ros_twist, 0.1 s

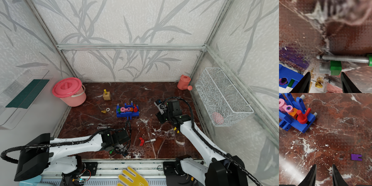R 307 -191 127, 55 38 -74, 57 -82 0, 28. L 168 101 39, 41 5 -91, -64 73 -25, 48. Camera -53 -57 797, 64 0 -77, 0 -100 0

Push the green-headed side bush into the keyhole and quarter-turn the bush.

right_twist: {linear: {x: 0.000, y: 0.000, z: 0.000}, angular: {x: 0.00, y: 0.00, z: 0.00}}
right_gripper: {position: 0.027}
left_twist: {linear: {x: 0.011, y: 0.001, z: -0.020}, angular: {x: 0.00, y: 0.00, z: 0.00}}
left_gripper: {position: 0.049}
